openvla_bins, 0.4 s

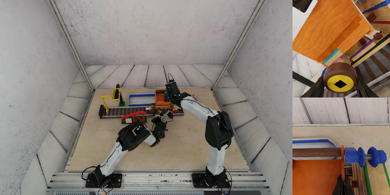R 170 -15 942, 1 -13 99, 100 -3 -1, 4. L 89 106 942, -1 -75 66, 71 46 54, 51. Camera 880, -1 -66 -75

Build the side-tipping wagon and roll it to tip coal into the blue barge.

128 128 128 127 128 126 0 134 130 129 127 132 135 29
